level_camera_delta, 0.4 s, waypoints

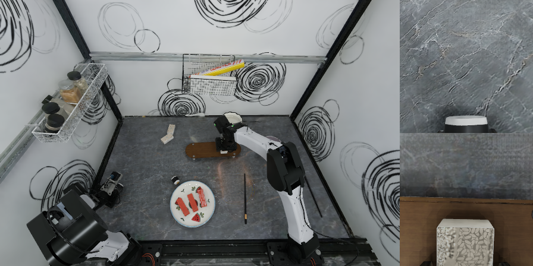R 138 757 528, -3 94 33, 100 0 8, 53. L -376 780 309, 16 70 70, 89 21 -41, 31. Camera 800, 1 77 64, 100 -1 0

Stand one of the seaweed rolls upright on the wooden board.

R501451493501500500501 L501493497499501500493
